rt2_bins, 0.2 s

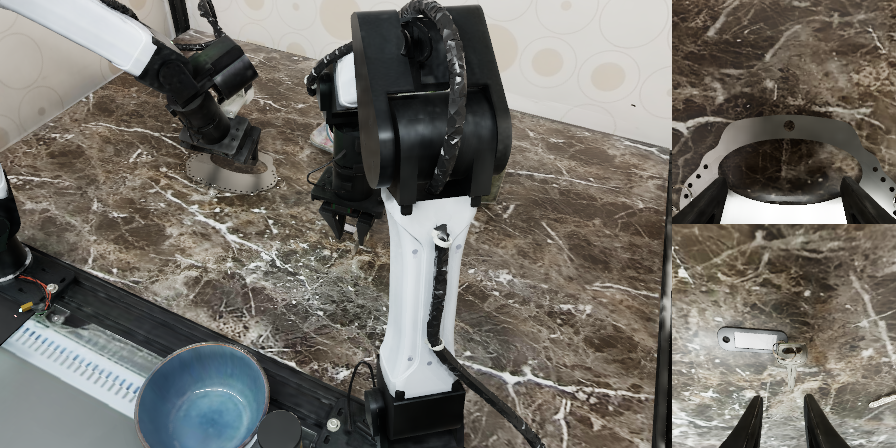R 262 -115 35, -1 -1 -100, 7 -100 0, 32. L 348 153 29, 46 4 -89, 7 -100 -1, 77. Camera -226 -319 592, 63 30 -71, 44 -90 1

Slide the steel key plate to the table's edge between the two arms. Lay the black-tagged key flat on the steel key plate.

0 128 128 124 128 127 128 170 128 128 124 128 128 128 51
